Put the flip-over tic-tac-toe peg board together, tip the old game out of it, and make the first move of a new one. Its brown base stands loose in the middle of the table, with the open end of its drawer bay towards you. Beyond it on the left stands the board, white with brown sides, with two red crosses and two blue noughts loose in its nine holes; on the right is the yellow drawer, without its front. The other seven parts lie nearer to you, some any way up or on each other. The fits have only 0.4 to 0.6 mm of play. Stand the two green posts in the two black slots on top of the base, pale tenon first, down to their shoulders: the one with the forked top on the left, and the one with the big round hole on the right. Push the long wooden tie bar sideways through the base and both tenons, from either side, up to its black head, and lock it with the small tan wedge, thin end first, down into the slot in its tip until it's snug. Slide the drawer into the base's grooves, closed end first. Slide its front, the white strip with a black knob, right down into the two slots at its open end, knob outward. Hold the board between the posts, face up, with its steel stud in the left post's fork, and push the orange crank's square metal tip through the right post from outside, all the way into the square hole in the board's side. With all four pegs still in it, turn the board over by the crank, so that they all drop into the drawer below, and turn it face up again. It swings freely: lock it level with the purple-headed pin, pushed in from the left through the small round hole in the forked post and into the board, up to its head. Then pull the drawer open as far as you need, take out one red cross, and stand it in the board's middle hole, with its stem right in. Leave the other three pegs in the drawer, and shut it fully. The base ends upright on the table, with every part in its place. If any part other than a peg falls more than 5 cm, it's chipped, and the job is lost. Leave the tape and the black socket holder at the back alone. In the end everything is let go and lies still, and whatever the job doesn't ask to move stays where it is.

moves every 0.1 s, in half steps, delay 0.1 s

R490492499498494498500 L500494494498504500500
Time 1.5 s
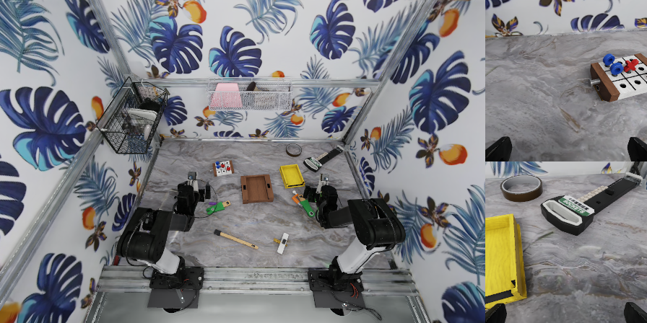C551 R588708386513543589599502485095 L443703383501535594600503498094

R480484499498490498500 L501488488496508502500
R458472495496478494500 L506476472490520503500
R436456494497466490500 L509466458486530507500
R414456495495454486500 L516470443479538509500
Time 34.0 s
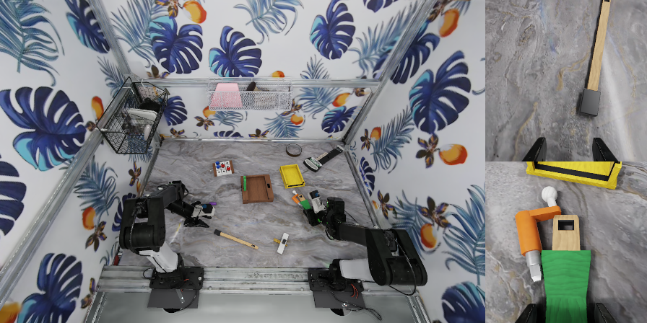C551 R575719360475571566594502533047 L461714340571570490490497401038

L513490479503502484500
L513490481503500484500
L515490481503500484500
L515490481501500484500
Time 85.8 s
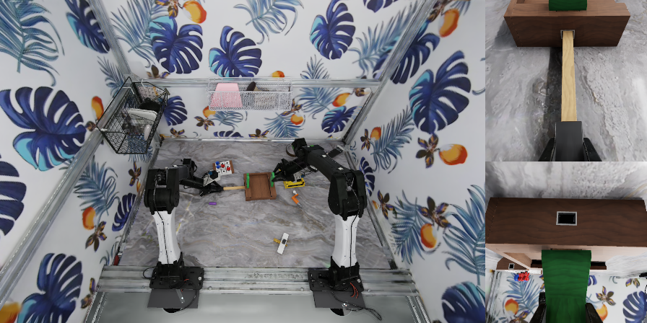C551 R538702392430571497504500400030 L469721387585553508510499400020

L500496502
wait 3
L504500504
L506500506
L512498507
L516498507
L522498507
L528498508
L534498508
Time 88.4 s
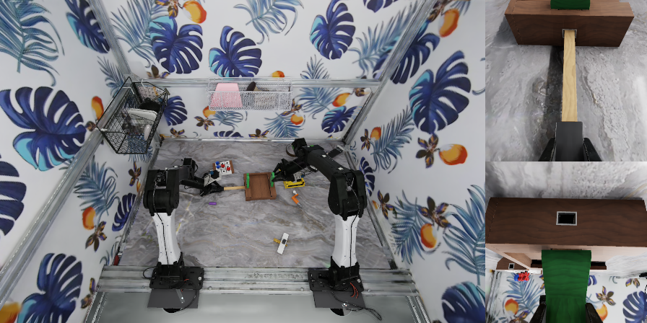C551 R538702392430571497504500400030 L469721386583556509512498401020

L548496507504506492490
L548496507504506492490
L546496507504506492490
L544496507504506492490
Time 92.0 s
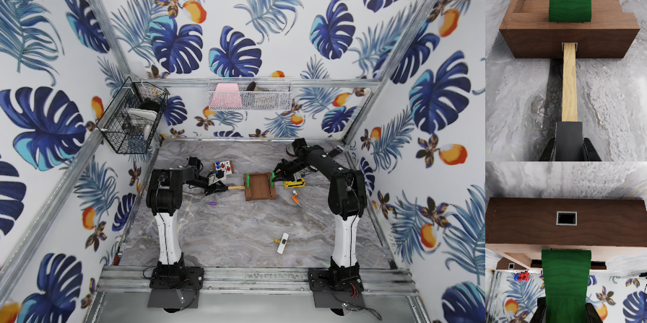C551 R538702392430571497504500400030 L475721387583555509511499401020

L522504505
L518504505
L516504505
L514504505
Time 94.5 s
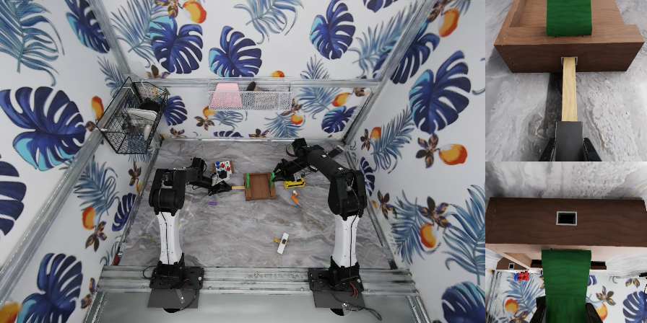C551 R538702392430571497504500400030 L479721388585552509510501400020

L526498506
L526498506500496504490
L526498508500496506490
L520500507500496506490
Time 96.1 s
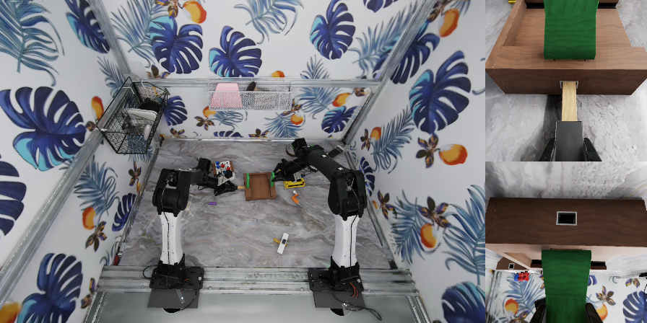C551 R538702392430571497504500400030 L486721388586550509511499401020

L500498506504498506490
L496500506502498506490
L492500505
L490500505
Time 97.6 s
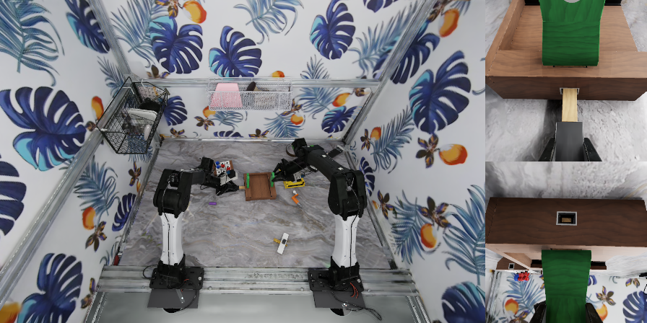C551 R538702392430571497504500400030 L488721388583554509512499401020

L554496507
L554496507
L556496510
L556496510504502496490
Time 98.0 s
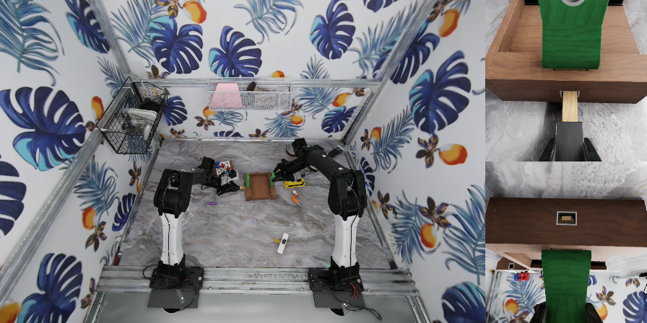C551 R538702392430571497504500400030 L489721388583555510512499401020

L554496509504502494490
L552496509504502494490
L552496509504502494490
L552496509504502494490
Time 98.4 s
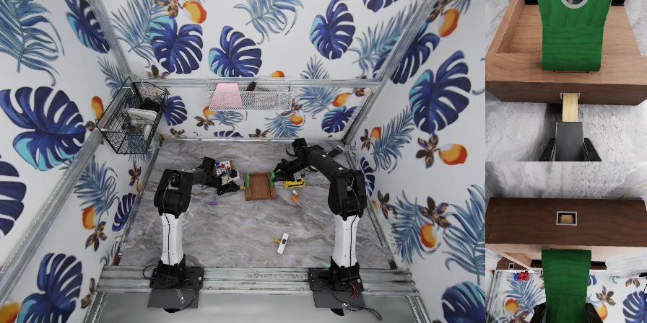C551 R538702392430571497504500400030 L490721388582556510513499401020

L550496507504502494490
L550496507504502494490
L548496507504502492490
L548496507504504492490
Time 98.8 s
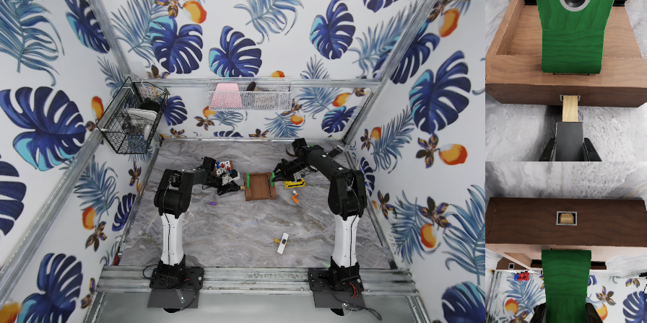C551 R538702392430571497504500400030 L490721388582556510513499401020

L546498507504504492490
L546496507504504492490
L546496507504504492490
L544496507504504492490
L544496507504504492490
L544496507504504492490
L544496507504504492490
L544496507504504492490
L544496507504504492490
L544496507504504492490
L544496507504504492490
L500500500500500500490
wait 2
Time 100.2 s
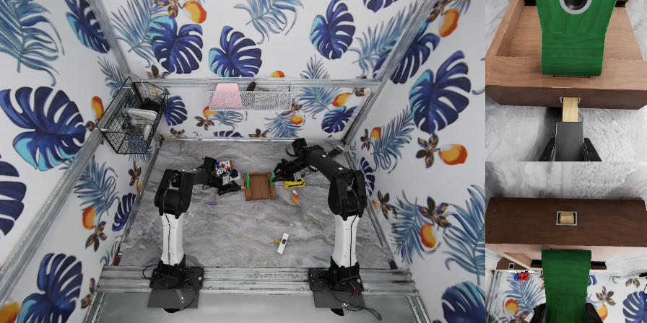C551 R538702392430571497504500400030 L491721389582556510513499401020

hold
hold
L504502498500502498508
L504500500
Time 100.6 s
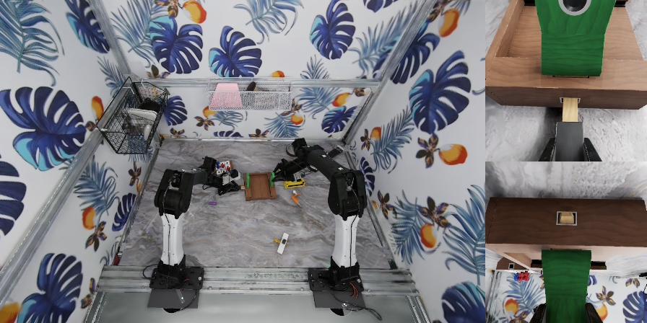C551 R538702392430571497504500400030 L491721389582556510513499401020

L508500499
L510500499500502496500
L516500499
L520500499
L526500500
L532500500
L536500502
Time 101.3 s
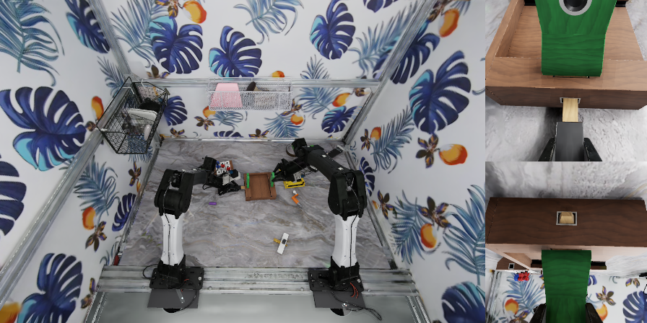C551 R538702392430571497504500400030 L491721389582557510514499401020

L540498503
L542498503502504496500
L544498503502504496500
L544498503502506494500
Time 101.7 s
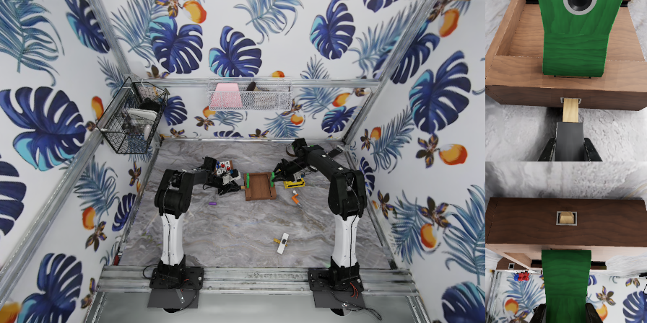C551 R538702392430571497504500400030 L491721389581557511515498401021

L544498503502506494500
L542498501502506494500
L542498501504506494500
L542498501504506494500
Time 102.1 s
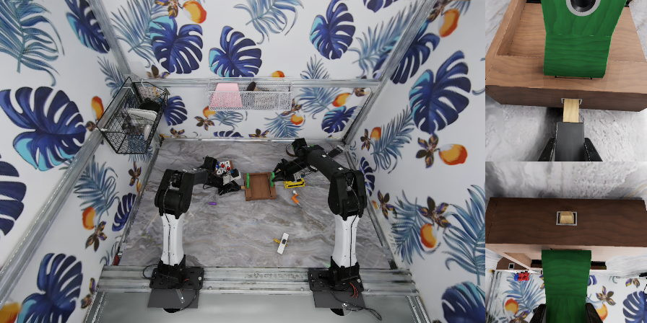C551 R538702392430571497504500400030 L491721389581558511515497401021

L542498501504506494500
L542498501504506494500
L542498501504506494500
L542498501504506494500
L542498501504506494500
L542498501504506492500
L542498501504506492500
L542498501504506492500
L500500500500500500500
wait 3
R502502502500500500508 L502500500500500500514
L502500500500500500507
hold
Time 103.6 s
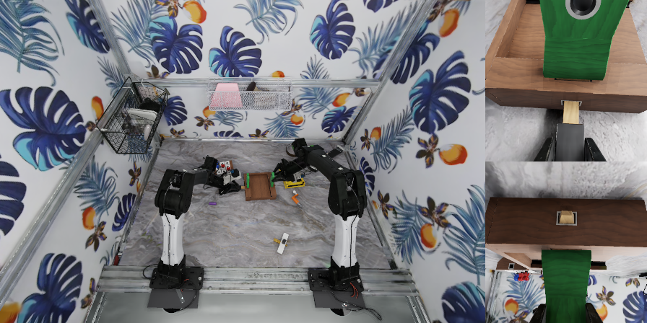C551 R538702392430571497504500400031 L492721389581558510515497401028

L494502502
L492504501
L492504499
L494504500
R502502502500500500514 L494504500
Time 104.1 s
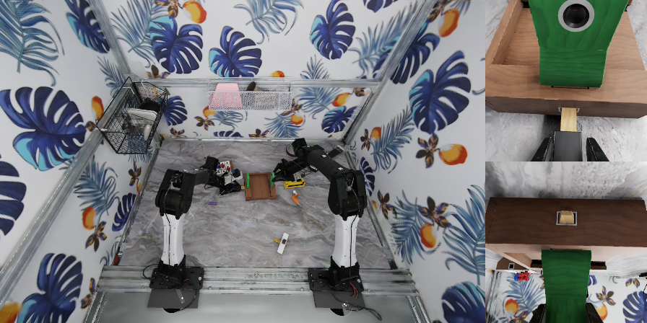C551 R538702392430571497504500400031 L493721388581557510514497401028

L496504500
R506496502502502500496 L496504500
R523472511506506500490 L496504498
R526468508504508500495 L496504498
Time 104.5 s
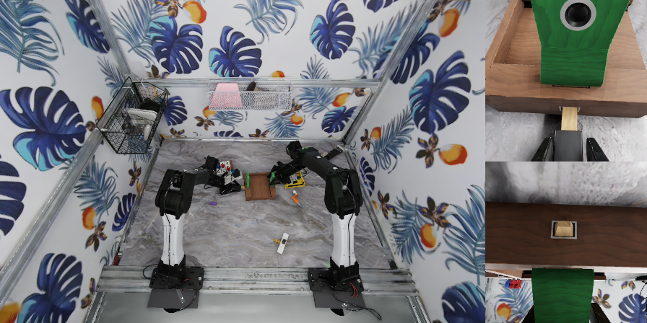C551 R534707392430571494508499400037 L492721389581557510514497401028

R524468504500506500500 L498504498
R522470501502506500500 L498504498
R520470503 L500502498
R516472505 L494504496500502500500
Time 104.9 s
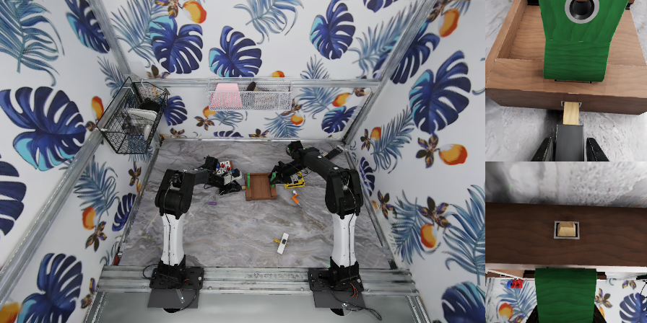C551 R536707391430571494506498400035 L492721389581557510515497401028

R505472508506502500500 L488504495
R493482510508500503500 L482504495500504500500
R483502509 L480504493500506500500
R484512507 L483502491502508500500
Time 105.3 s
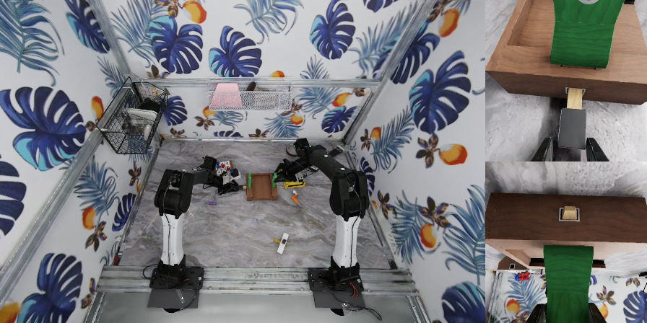C551 R540701391430572497503499400035 L490721389581558511515498401028

R484512507 L485500491502510498500
R488512507 L493498492502510498500
R494512506 L492496494502508496500
R498512504 L494494494502508496500
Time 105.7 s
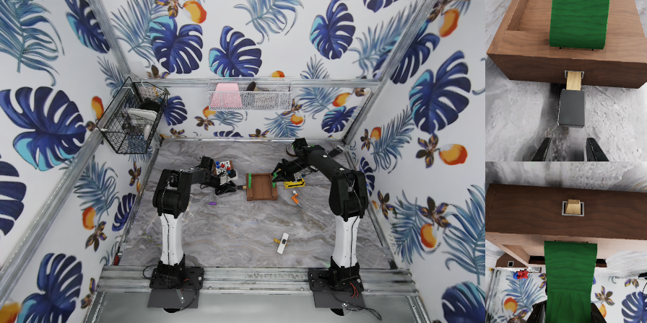C551 R538701392430571498504501400035 L487722389580559511514499401028

R500512504 L496494494500508494500
R500512504 L500494494500508494500
R500510504 L506492496500506494500
R500504504 L508494497498506494500
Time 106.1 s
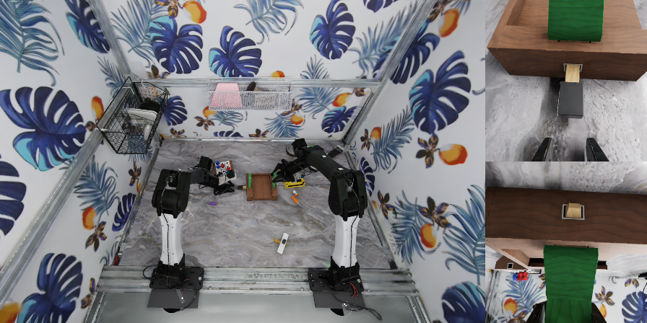C551 R538703392430571497504500400035 L485722389580559510513500401028

L508494497498506494500
R502498504 L508494497498506494500
R502498502 L506498496498504496500
R502498502 L504504494
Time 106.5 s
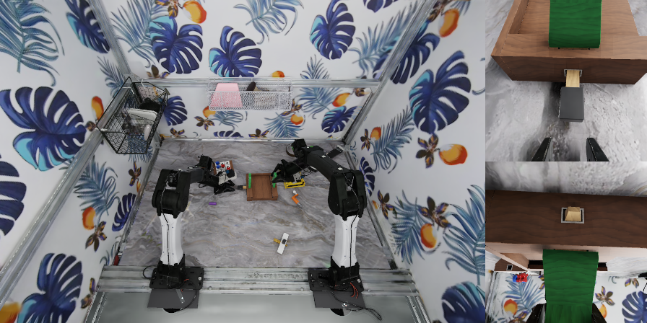C551 R538703392430571497504499400035 L486720389581558510511501401028

R500498502 L502508494
R502498502 L502508496
L502508498
L502508498
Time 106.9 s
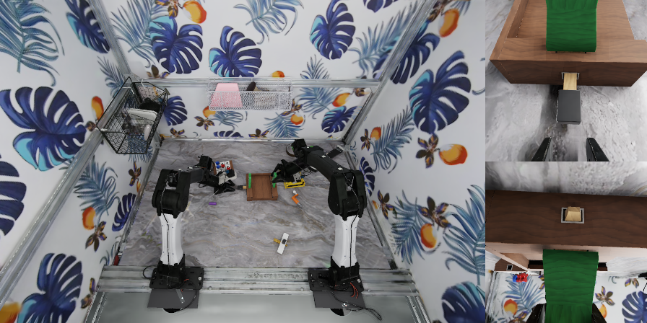C551 R538703392430571497504499400035 L486720388582557509510500401028

L500508498
L500508500
L500506500
hold
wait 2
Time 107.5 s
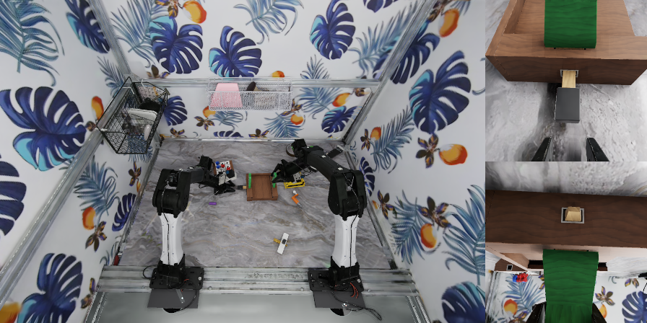C551 R538703392430571497504499400035 L486721388582557508510499401028

hold
R500498498500500500493 L500500502500500500479
R502500496500500500493 L500500502500500500479
R502500498502500500495 L504500500500502500489
L510502497
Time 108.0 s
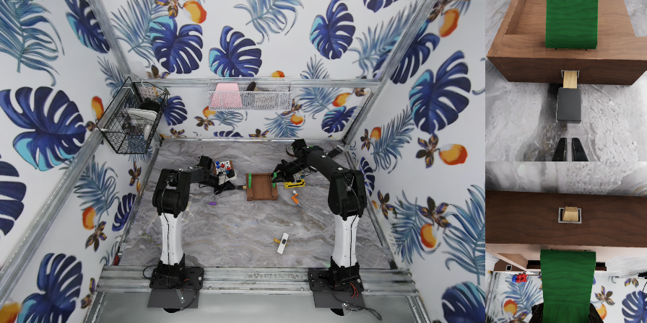C551 R538703391430571496504499400031 L486721389582557508510500401005

R500500498502500500495 L514504497498506500500
R500502498502500500495 L516504497498508500500
R500502498502500500505 L520502499498508500500
L520502495498508500500
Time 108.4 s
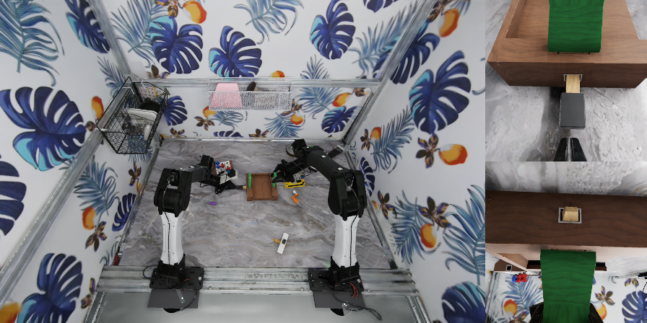C551 R538703391430571496504499400031 L487721389582557507509500400003

L522500493
L522502493
L522502493
L520502495
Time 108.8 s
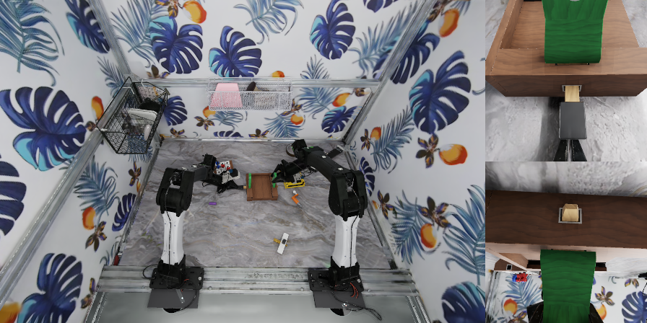C551 R538703391430571497504500400031 L490721389582557505506500400003

L520502497
L520500499
L518500501
L514502503
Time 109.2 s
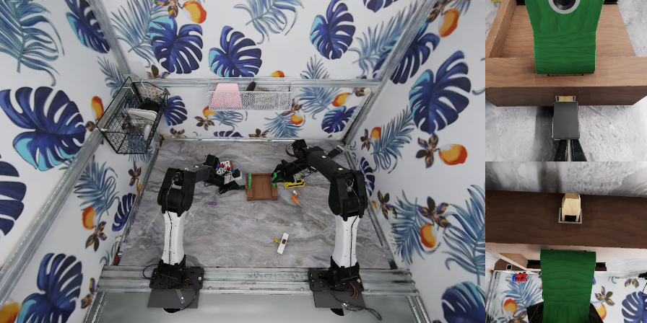C551 R538703391430571497504500400031 L493721388582557503505498400003

L510502505
L506502504
L506502504
L506502504
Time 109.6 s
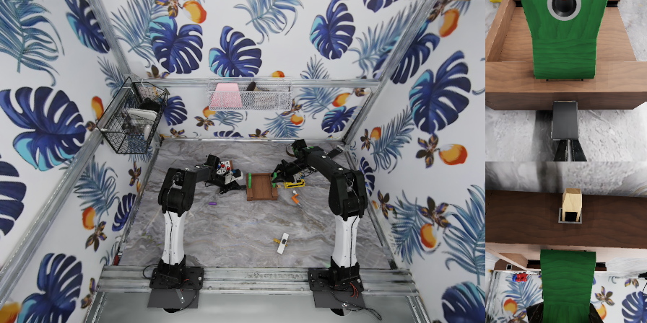C551 R538703391430571497504500400031 L494721388582557503505498400003

L506502504
L506502504
L506502504
L506500504
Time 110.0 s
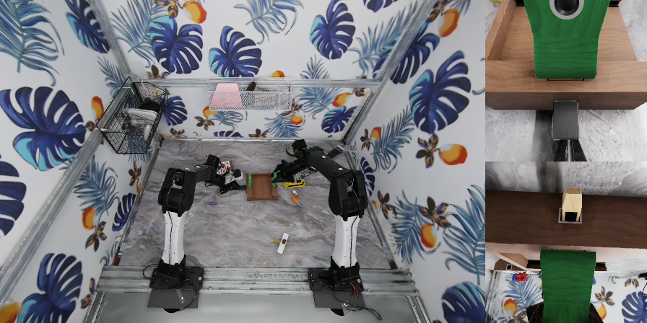C551 R538703391430571497504500400031 L494721388582557503506497400003

L506500502
L506498500
L504498500
L504498500
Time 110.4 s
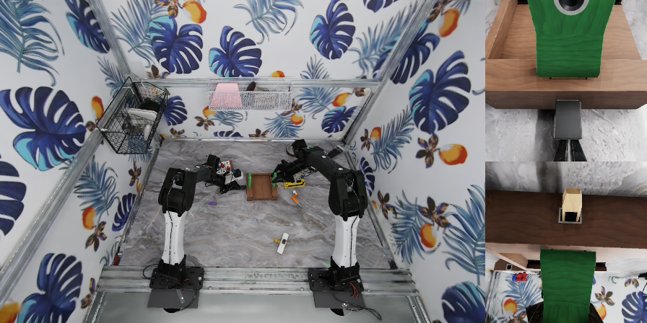C551 R538703391430571497504500400031 L494721389582558504506498400003

L504498500
L504498500
R500500500500500500507 L504496500
R500498502 L504498500
R500498502500500500516 L504498500
R500498502500500500516 L504498500
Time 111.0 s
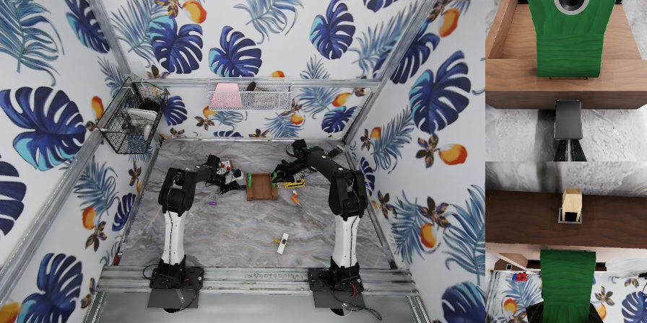C551 R538703392430571497504500400033 L494721389582558504506498400003

R500498498500500500510 L504498500
R501498490
R501498488494500502500
R501498490494500502500
